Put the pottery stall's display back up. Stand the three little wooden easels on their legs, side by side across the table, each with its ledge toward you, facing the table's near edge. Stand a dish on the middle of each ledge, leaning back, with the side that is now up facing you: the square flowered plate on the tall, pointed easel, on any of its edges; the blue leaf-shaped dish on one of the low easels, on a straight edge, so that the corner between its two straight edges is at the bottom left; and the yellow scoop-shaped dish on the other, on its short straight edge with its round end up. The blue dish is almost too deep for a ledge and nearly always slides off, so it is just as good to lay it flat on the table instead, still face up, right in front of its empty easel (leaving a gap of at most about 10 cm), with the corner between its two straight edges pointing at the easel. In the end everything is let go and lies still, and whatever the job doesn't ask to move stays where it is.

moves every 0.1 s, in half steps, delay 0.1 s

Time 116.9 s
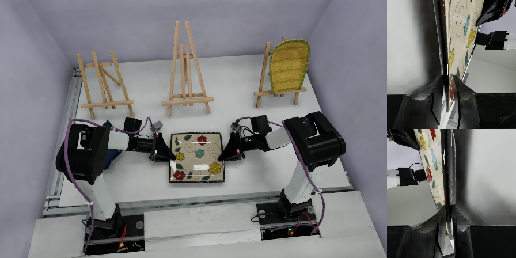C562 R518720332407538496538593498007 L476720332592538503538408504014

R489494507506498500494 L504490500
R489494507506498500494 L504490500
R489496507 L504490500
R491494507 L506490500
R491494507 L506490500
R491494507 L506490500
R491494507 L506490500
R491494507 L506490500
R491486507 L504482500
R491478507 L504472502
R493456511508498501494 L502452504506500498490
R493436513508498501494 L499432508508500499490
R492410531520498502494 L498408524520500498490
R490396547530498502494 L495392540530500498490
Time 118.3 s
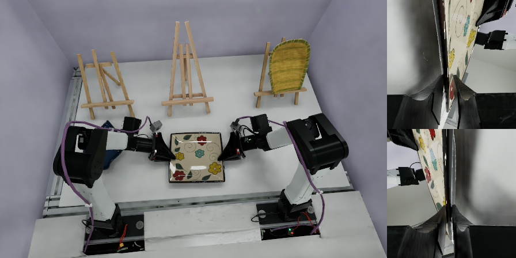C562 R518715332408538496538592498006 L475715332592539503539408505014

R487388567546498504494 L491386560546500500490
R486386579554498504494 L489384569554500498490
R483386587562498505494 L488384577560500499490
R483384591566496503494 L488384581566500499490
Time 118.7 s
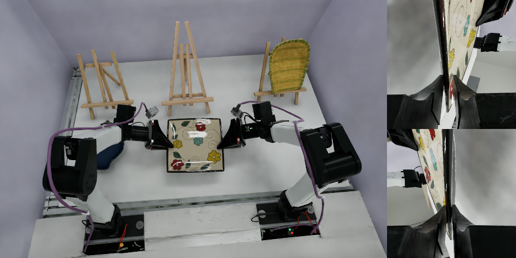C562 R516702342407538503537591517006 L473701341592538512540409486014

R483384593568496503494 L487384583568500499490
R483380595572496504494 L487380585572500500490
R484386599572498504494 L487386589572500500490
R484390603574498504494 L489392593574502500490
